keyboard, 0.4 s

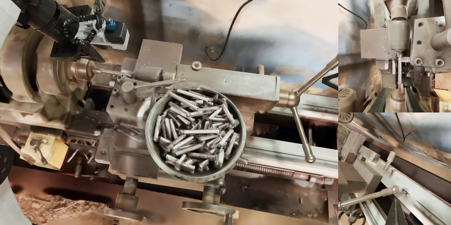R 388 590 335, -66 62 42, 75 54 38, 0. L -147 472 336, 42 90 11, -18 20 -96, 26. Camera 713, -1 92 39, 100 1 0

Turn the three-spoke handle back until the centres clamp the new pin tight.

esc
